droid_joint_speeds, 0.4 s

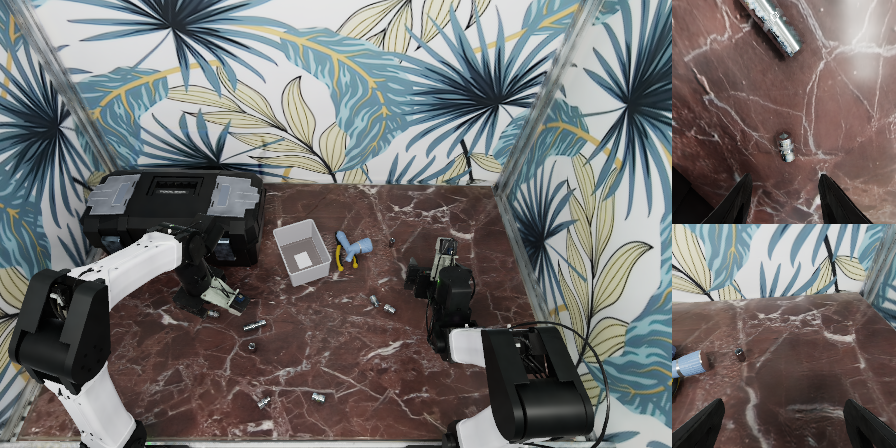R joints 3 87 23 44 6 5, 394 -299 102, 93 -5 -36, -7 -100 -4, 91. L joints -16 103 72 -58 0 96, 312 217 55, 0 0 -100, -93 38 0, 53. Camera -108 -61 880, 62 -1 -78, 0 -100 1

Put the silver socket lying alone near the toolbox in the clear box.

[0.00, 0.00, 0.00, 0.00, 0.00, 0.00, 0.00, 0.00, 0.05, -0.09, 0.15, 0.00, -0.15, 0.43]
